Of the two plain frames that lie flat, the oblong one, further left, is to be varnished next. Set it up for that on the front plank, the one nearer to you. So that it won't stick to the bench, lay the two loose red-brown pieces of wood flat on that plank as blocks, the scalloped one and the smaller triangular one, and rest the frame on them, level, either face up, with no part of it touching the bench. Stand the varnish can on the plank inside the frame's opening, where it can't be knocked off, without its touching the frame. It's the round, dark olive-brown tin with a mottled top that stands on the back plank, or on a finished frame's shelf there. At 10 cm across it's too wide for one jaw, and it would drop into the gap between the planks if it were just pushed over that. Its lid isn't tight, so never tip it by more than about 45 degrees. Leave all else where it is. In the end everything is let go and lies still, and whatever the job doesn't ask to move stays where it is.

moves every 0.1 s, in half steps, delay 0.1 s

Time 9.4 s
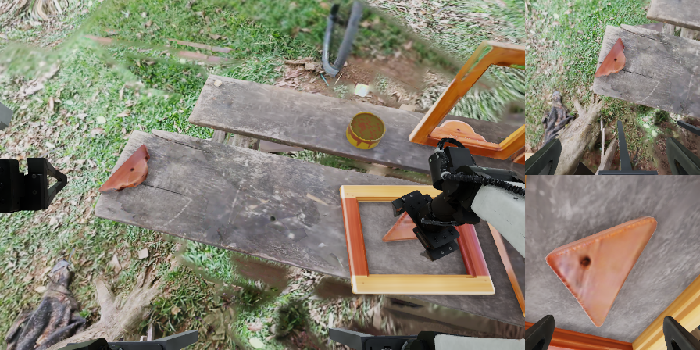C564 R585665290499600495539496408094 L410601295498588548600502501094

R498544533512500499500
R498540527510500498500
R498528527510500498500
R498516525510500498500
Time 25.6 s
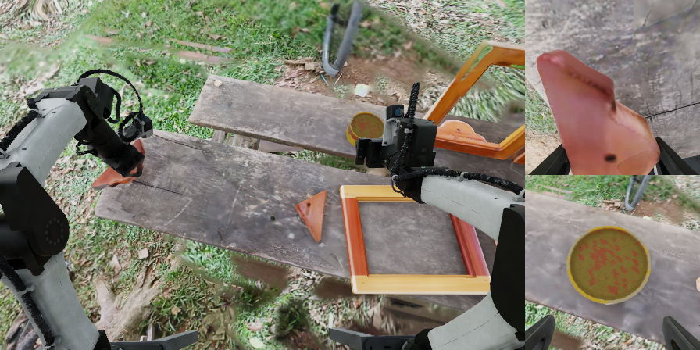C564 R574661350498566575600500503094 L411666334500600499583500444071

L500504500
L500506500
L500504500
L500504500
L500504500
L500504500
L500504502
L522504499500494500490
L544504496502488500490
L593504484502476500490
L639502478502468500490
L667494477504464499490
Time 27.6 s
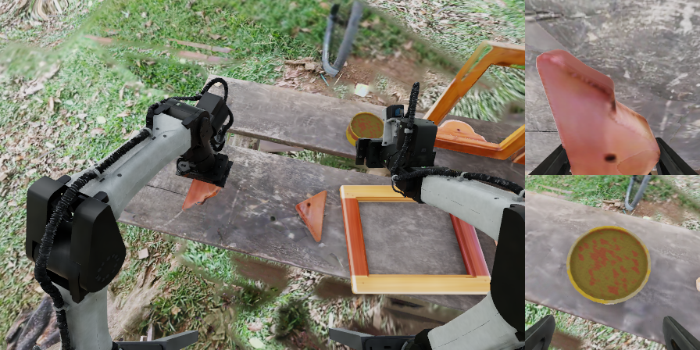C564 R574661350498566575600500503094 L466665324499600502596501473071

L510580498494496501490
L503566495494498501490
L504550499
L504538499
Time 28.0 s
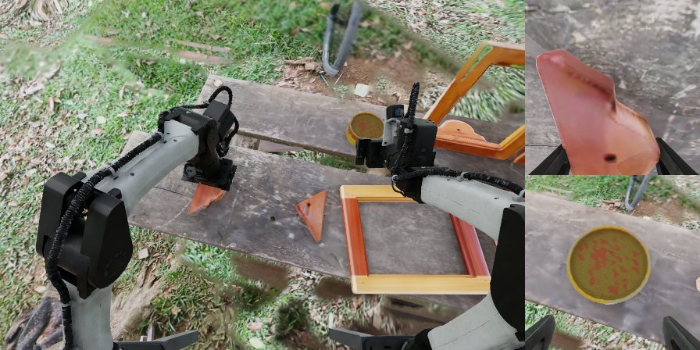C564 R574661350498566575600500503094 L467671324499600501597501475071

L504536499
L503536497
L503532497
L501522498
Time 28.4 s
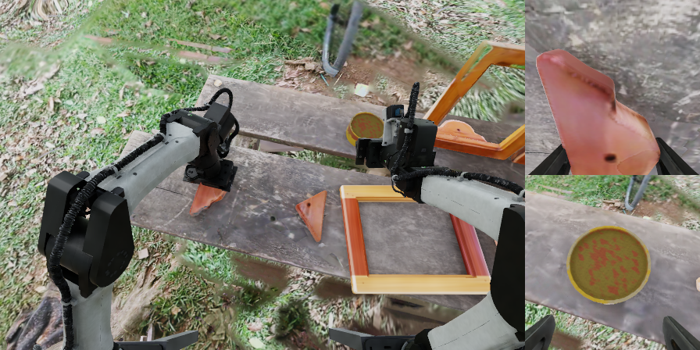C564 R574661350498566575600500503094 L467672324499600501597501475071

L502510500
L502504500
L501504498
L501504498
L501504498
L501504498
L501504498
L501504498
L500504498
L500504498
L500504498
R500510510 L500504498498500500523
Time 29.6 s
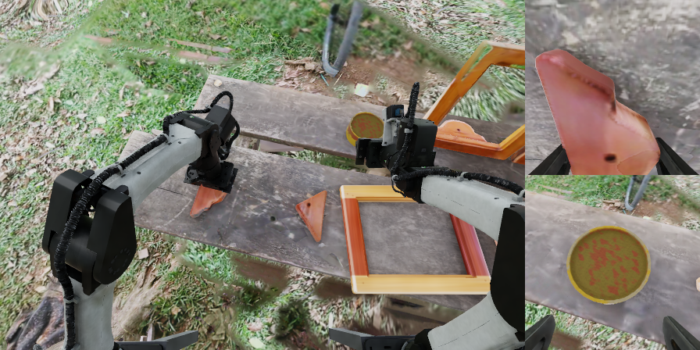C564 R574661350498566575600500503094 L467675324499600500597501475071

R499520523 L500504498500500500523
R498534535 L500502498500500500519
R497548548 L500494500
R496558544 L499478494498500500500
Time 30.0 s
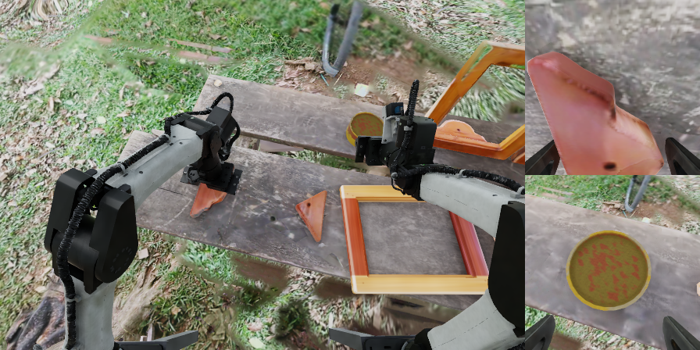C564 R574661353498566575600500503094 L467676324499600500597501475093

R497556540 L498462492
R497534531 L498438490
R500520527 L495412489496500501500
R499512521 L488368484
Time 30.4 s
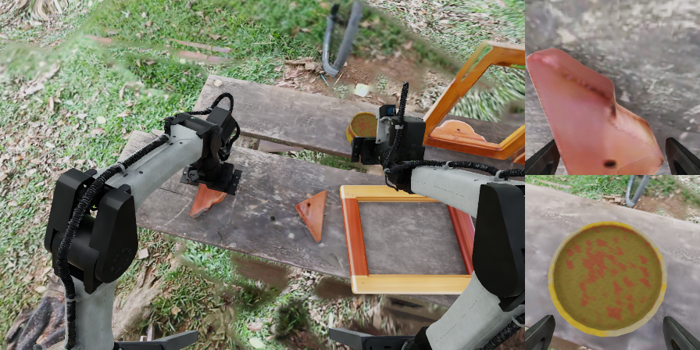C564 R574668356498568574600500503094 L467675324498600499597501475093

R499512521 L479334480
R500514518 L446326470514496499500
R500514516 L416320464530490495500
R501514512 L387326448536488496500
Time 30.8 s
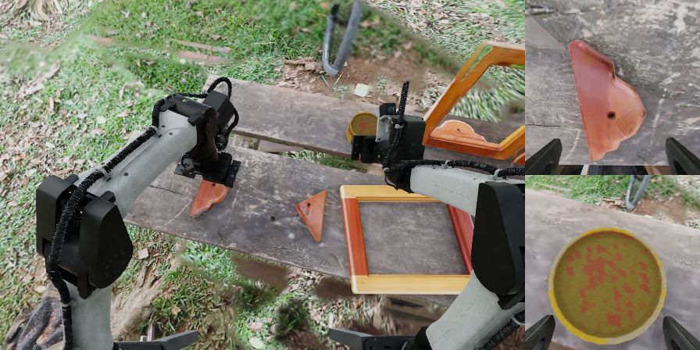C564 R574668357498566575600500503094 L466660322499600500597501476093

R499510506 L371340448538486497500
R499502506 L367360451539488499500
R501498504 L371372450539490501500
L376376451539492501500
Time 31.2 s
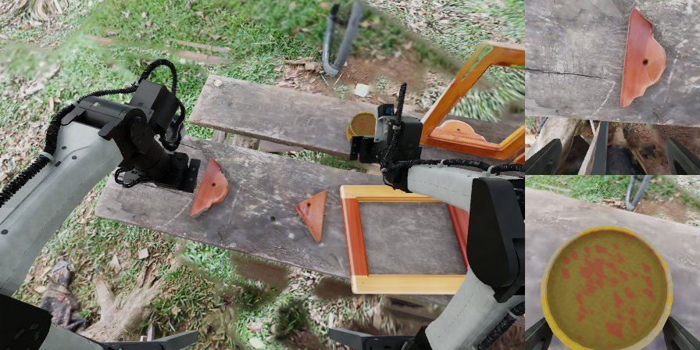C564 R574669358498566575600500503094 L448640312502599513599500485093

L380374452540492503500
L393386457538494503500
L407402454531496503500
L431426459521498503500
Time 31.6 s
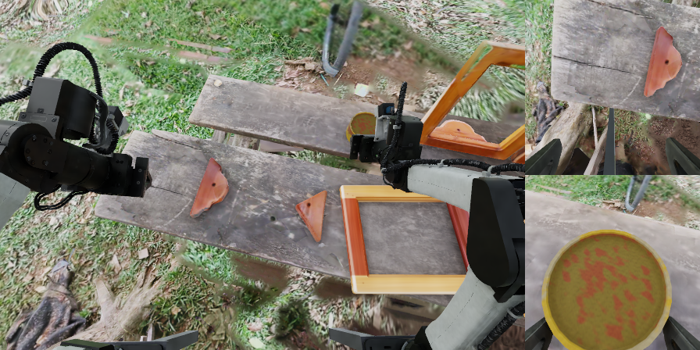C564 R574669359498565576600500503094 L430624306501595531600501493093

L446440463517498502500
L471456472511500502500
L484464475509502502500
L493466477508504500500
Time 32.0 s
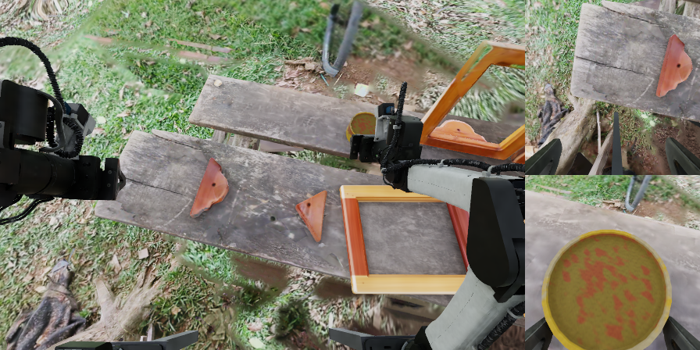C564 R574669359498565576600500503094 L423620304499593536600503496093

L493466479508504500500
L493466479508502500500
L493466479508502500500
L494468483508502500500
